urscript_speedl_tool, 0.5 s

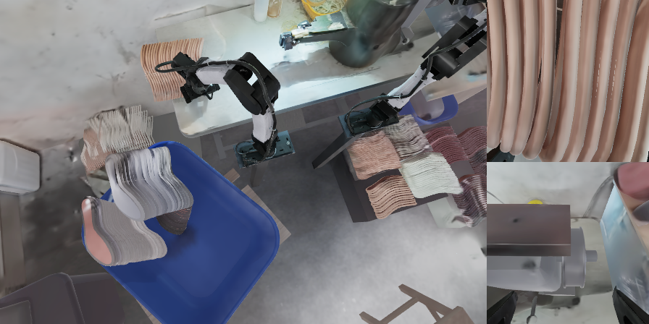R 707 706 768, -24 55 80, 96 1 28, 92. L -163 978 532, -12 96 27, 89 -1 45, 92. Camera 1181, 1 97 24, 100 -1 0

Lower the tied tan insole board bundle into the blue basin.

speedl(in_tool([0.000, 0.000, 0.000, 0.00, 0.00, 0.00]), a=5) # right
rq_move(0) # right
speedl(in_tool([0.008, -0.007, 0.002, -0.01, 0.00, 0.05]), a=5) # left
rq_move(0) # left
